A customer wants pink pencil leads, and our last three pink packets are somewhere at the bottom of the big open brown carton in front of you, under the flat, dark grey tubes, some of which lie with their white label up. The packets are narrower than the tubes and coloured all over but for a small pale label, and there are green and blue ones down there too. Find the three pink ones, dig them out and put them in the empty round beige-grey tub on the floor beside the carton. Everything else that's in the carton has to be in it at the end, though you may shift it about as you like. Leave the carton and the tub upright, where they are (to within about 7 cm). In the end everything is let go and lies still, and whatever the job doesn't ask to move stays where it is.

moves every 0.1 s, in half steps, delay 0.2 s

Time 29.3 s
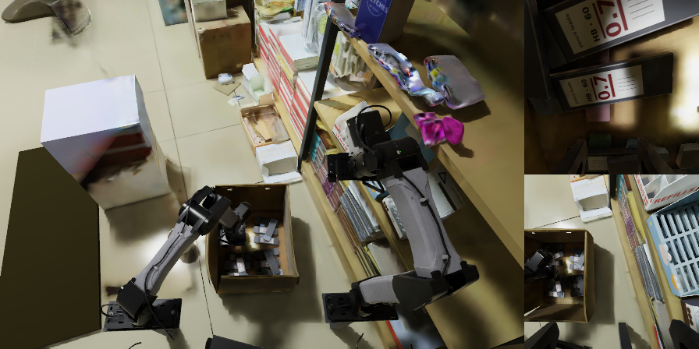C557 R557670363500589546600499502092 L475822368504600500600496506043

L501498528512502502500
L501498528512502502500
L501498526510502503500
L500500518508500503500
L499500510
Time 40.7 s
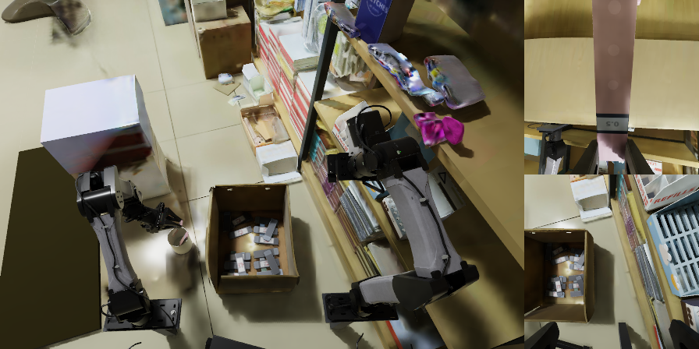C557 R557670363500589546600499502092 L429771370583555497503502600022

L507468521500490486490
L506468519500490486490
L506468519500490486490
L506470515500492488490
L507474511499494490490
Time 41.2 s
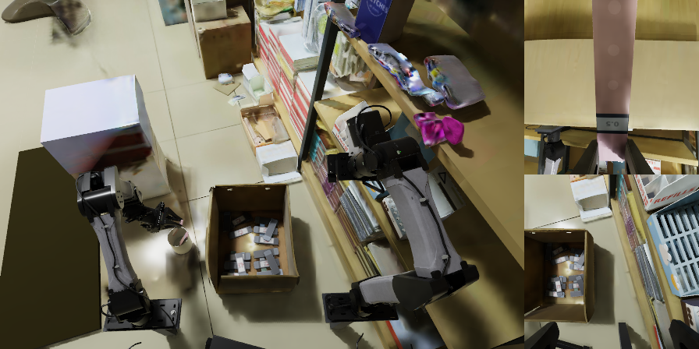C557 R557670363500589546600499502092 L429771371584554498502500600022

L507480505497496492490
L504484501
L502490500
L500494498
L500496500
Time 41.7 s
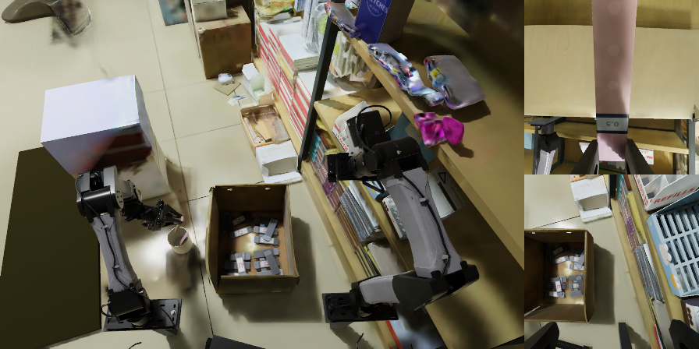C557 R557670363500589546600499502092 L430768373587550501498501600022

hold
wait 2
L498512502
L498528502
L496558500
L496588497
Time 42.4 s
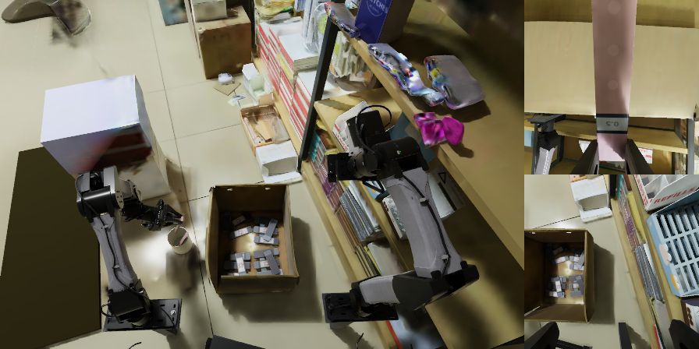C557 R557670363500589546600499502092 L430768373587550501498501600022

L493610493
L489612491
L486604498506500503490
L484600498509502505490
L487596496509504505490
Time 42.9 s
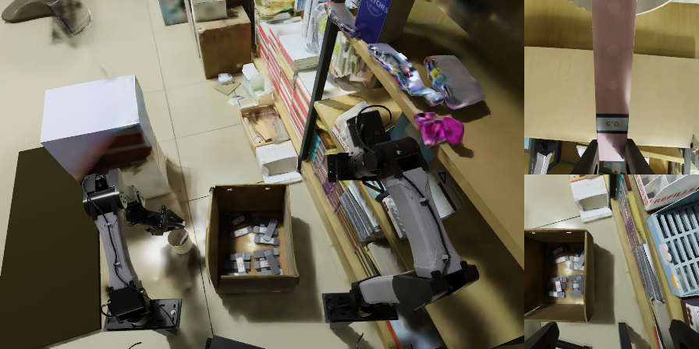C557 R557670363500589546600499502092 L429782373587549501497505600022

L489592493507504505490
L493578489507504505490
L492564487505504505490
L494548487505504505490
L495540489505506505490
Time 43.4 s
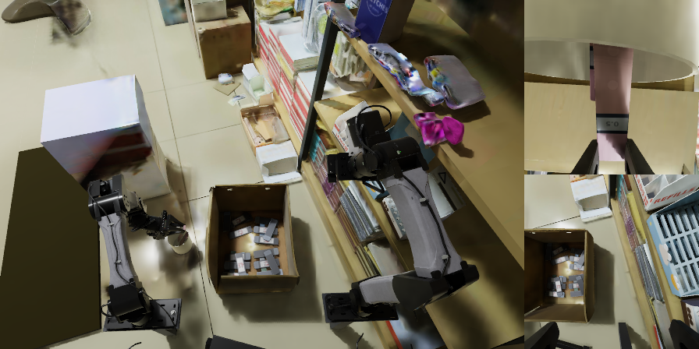C557 R557670363500589546600499502092 L427793374588548502496503600022

L498536484505506505490
L498536482502506504490
L499536478500504504490
L499534478
L501530480
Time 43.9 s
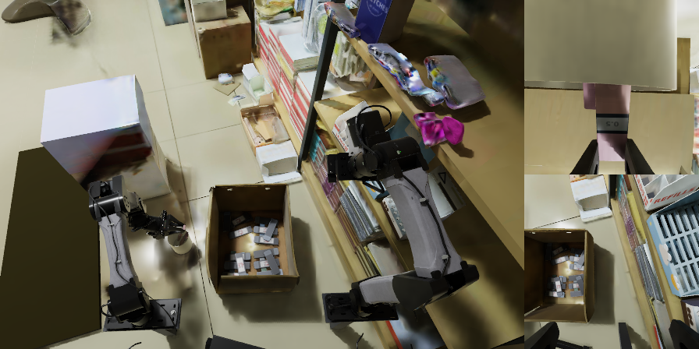C557 R557670363500589546600499502092 L427794375587549503496501600022

L500520488
L501510492
L501506494
L501502496
hold
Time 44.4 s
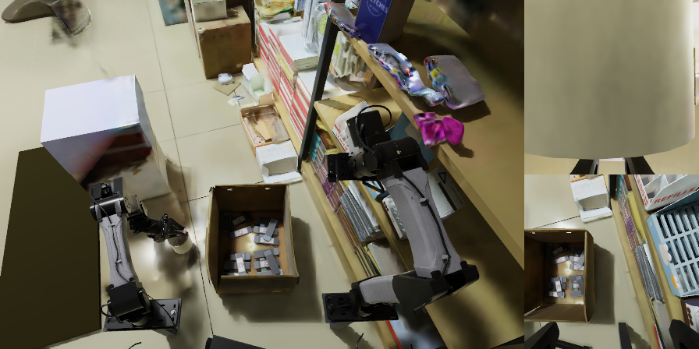C557 R557670363500589546600499502092 L426798373587550502498501600022

hold
hold
L502500498500500500516
L502500498500500500516
L500498500500500500511
hold
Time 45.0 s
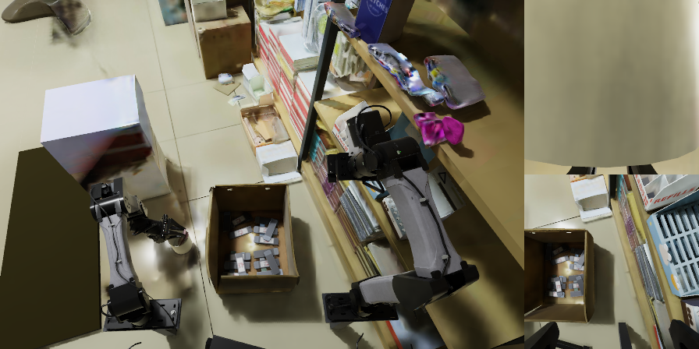C557 R557670363500589546600499502092 L427799372586550501498501600030

hold
L499498504
L492468519506500501500
L486436534511500505500
L481394529511502505500
L477356527511502505500
L480334521518518512500
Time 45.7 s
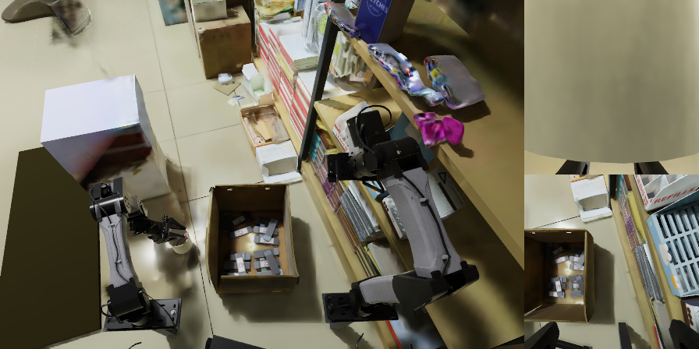C557 R557670363500589546600499502092 L427797372586550501498501600036

L489332505521532520500
L501346492524548529500
L507360479527560535500
L523372473527568541500
L529378470528570543500
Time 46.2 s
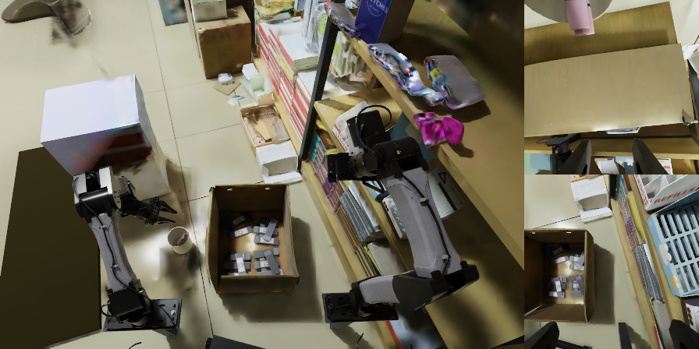C557 R557670363500589546600499502092 L422768377578562497516483597036

L544388468530568543500
L559396469530568545500
L595420466530564545500
L623438469532558542500
L642458472531550540500
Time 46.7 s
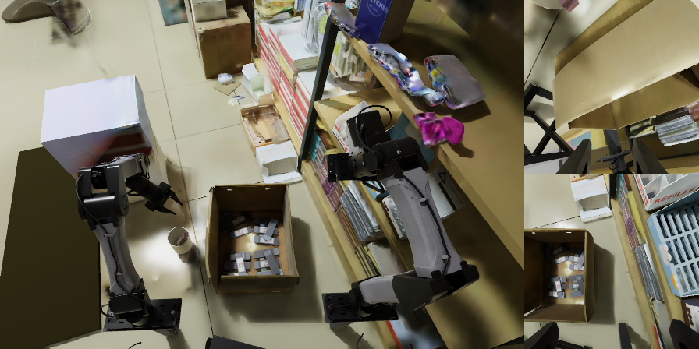C557 R557670363500589546600499502092 L431750374557580484557475578036

L648470490535542538500
L647484502537534536500
L648492504537532536500
L651486515540530533500
L657484527544530531500
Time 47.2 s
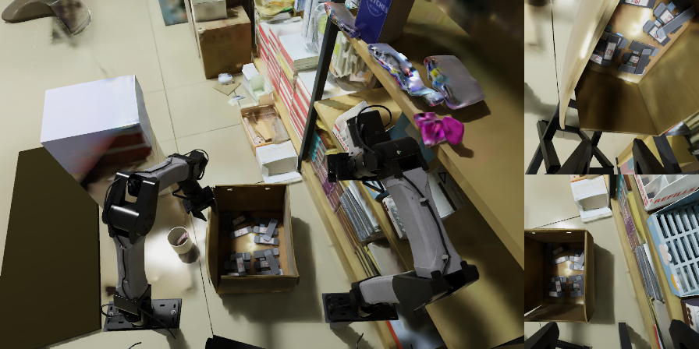C557 R557670363500589546600499502092 L462746364529593477588484545036

L652516523542526529500
L643542516538524528500
L615584516533518520500
L597610522532514512500
L566632532528506500500
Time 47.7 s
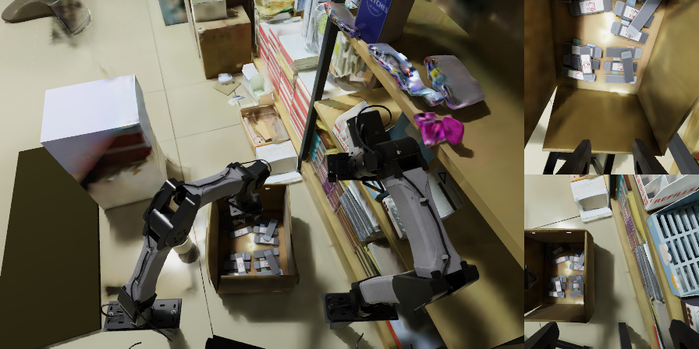C557 R557670363500589546600499502092 L495750363509599492598493517036

L556642543525500489500
L549646550524496481500
L544654545521496477500
L539656539519496477500
L539650537517496476500
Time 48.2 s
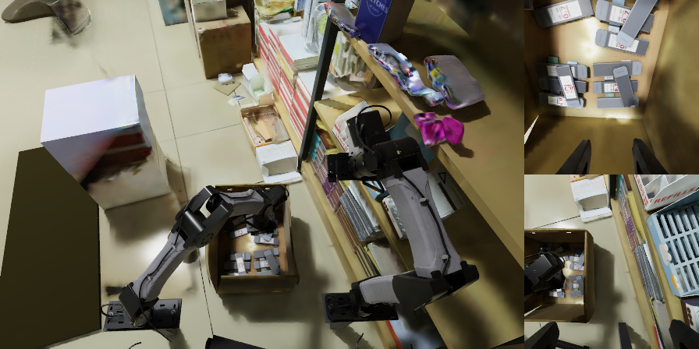C557 R557670363500589546600499502092 L504783362506600498599494509036

L537624538515496478500
L541600541515496478500
L548570546518496480500
L548554546516496480500
L541538539512496482500
